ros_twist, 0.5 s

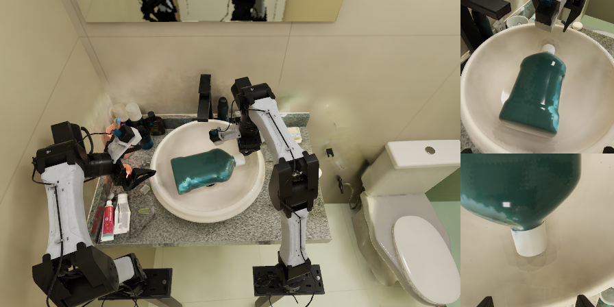R 383 -106 182, 9 6 -99, 99 14 9, 63. L 267 178 284, 43 -73 -53, -86 -51 0, 95. Camera -144 -37 940, 55 -2 -84, -2 -100 1

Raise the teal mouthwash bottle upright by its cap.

right_twist: {linear: {x: 0.009, y: 0.021, z: -0.018}, angular: {x: -0.02, y: 0.03, z: 0.18}}
right_gripper: {position: 0.062}
left_twist: {linear: {x: 0.002, y: -0.001, z: 0.000}, angular: {x: 0.00, y: 0.00, z: 0.01}}
left_gripper: {position: 0.095}
